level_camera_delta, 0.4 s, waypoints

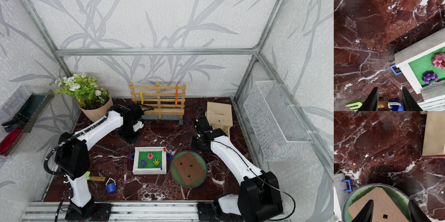R 149 776 388, -8 95 30, 99 12 -11, 47. L -203 780 423, -4 100 -2, 86 3 -50, 31. Camera 898, -1 78 63, 100 1 0

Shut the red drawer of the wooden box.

R559496507518503493499 L523498504502524497499
